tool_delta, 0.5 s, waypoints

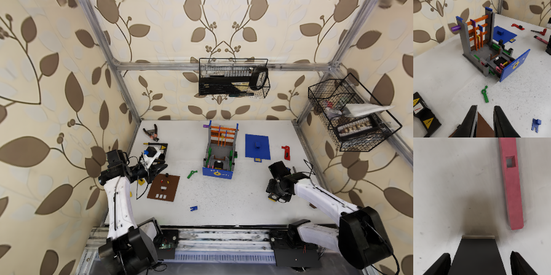R 347 846 329, 14 96 23, 88 -1 -48, 61. L -192 647 376, 71 43 56, 62 0 -79, 20. Camera 889, -1 78 63, 100 1 0

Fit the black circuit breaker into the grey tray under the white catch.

R501499501501500500439 L500501500499500500501
